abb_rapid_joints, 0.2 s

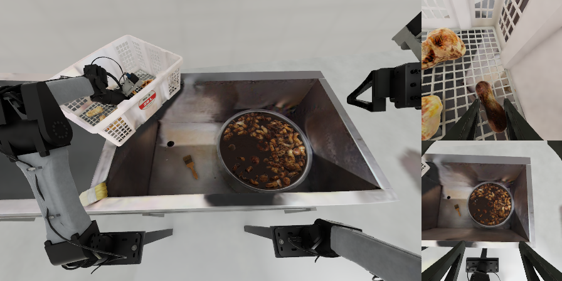R joints -13 76 99 -84 -6 -13, 271 -347 330, 50 -2 -87, 1 -100 3, 90. L joints 10 142 108 -35 39 47, 548 289 12, 38 -58 -72, -73 -67 15, 40. Camera 59 -2 564, 47 -3 -88, -3 -100 1
T_ROB_R: MoveAbsJ [-13.4,75.9,99.3,-84.0,-5.7,-12.9], vmax, fine, tool0;
T_ROB_R: g_MoveTo 89.9;
T_ROB_L: MoveAbsJ [10.3,142.4,108.0,-34.9,39.4,46.6], vmax, fine, tool0;
T_ROB_L: g_MoveTo 40.5;

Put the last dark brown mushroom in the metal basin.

T_ROB_R: g_MoveTo 89.8;
T_ROB_L: g_MoveTo 35.1;
